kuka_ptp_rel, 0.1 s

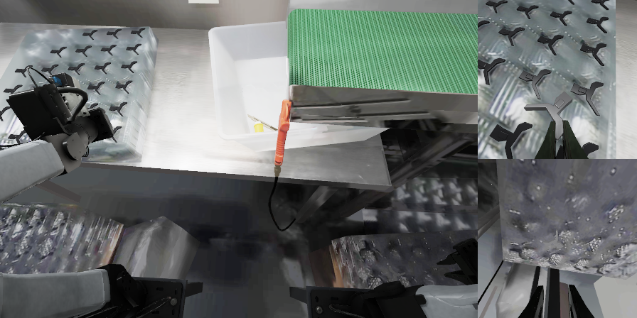R joints -71 131 65 -37 1 -3, 93 -510 -115, -8 21 -97, -93 -37 0, 26. L joints 22 87 40 10 2 1, 382 382 95, 74 27 -61, 35 -94 0, 9. Camera 49 2 559, 45 4 -89, 5 -100 -2

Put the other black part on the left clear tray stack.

R: GRIP(26.5)
L: PTP_REL {A1 -0.10, A2 0.81, A3 -0.34, A4 1.31, A5 -0.19, A6 -0.10}
L: GRIP(1.7)
